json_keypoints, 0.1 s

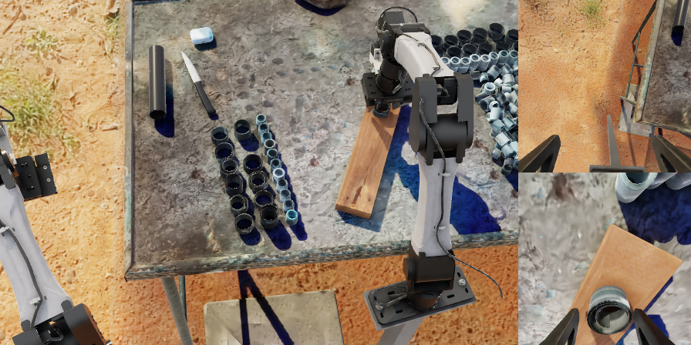R 429 -392 51, 9 -1 -100, -16 -99 -1, 55. L 281 362 295, 46 1 -89, 3 -100 0, 92. Camera -361 130 1255, 50 -15 -86, -28 -96 0
{"right": {"points": [418.3, -391.2, 170.3, 435.3, -355.1, 51.0, 423.6, -429.4, 50.6]}, "left": {"points": [226.0, 360.5, 401.9, 282.3, 305.9, 295.3, 279.3, 417.8, 295.1]}}

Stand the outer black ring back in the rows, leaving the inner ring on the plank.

{"right": {"points": [419.9, -391.3, 173.3, 437.3, -355.3, 54.2, 426.0, -428.5, 53.5]}, "left": {"points": [225.9, 360.5, 402.0, 282.3, 305.8, 295.3, 279.3, 417.8, 295.2]}}
